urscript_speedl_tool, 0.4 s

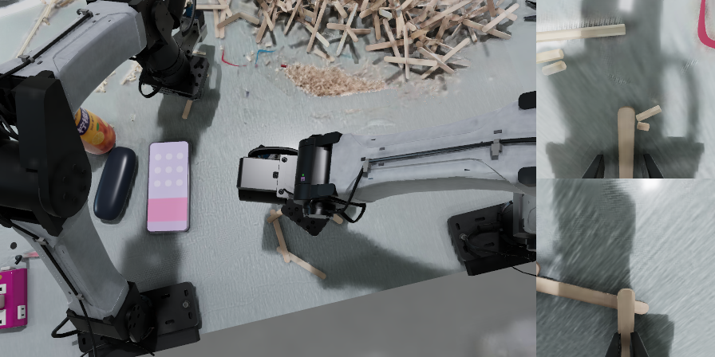R 2 688 100, -2 100 1, 61 0 79, 9. L -224 694 310, 0 100 0, 96 1 -28, 29. Camera 707, -11 97 20, 99 11 0

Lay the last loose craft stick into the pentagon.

speedl(in_tool([-0.001, 0.003, -0.052, -0.02, -0.02, 0.00]), a=5) # right
rq_move(189) # right
speedl(in_tool([0.000, 0.000, -0.010, 0.00, 0.00, -0.02]), a=5) # left
rq_move(212) # left
